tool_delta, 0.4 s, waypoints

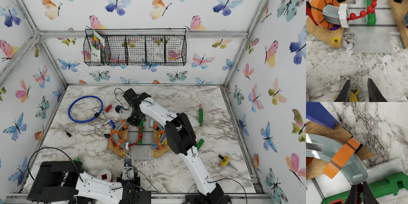R -112 820 511, -27 96 9, 35 1 94, 12. L -104 844 251, 0 62 78, 100 0 0, 28. Camera 883, 0 78 63, 100 0 0

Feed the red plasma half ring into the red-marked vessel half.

R496501501500497496488 L500500500500500500501
